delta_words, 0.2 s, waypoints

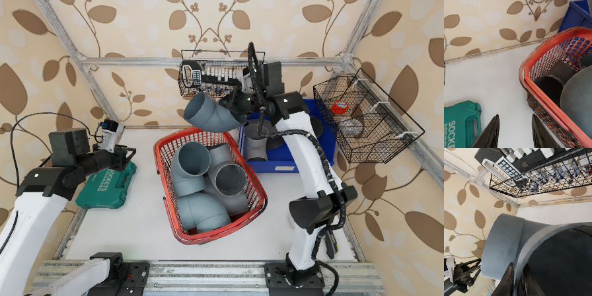R 3 379 505, -72 42 55, 64 70 31, 10. L -322 483 383, 25 57 79, 95 0 -30, 36. Camera 799, 0 78 63, 100 1 0

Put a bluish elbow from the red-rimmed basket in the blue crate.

R right 10 down 3 near 3 tipaway 1 ccw 1 tipright 3 close 10 L right 0 close 1
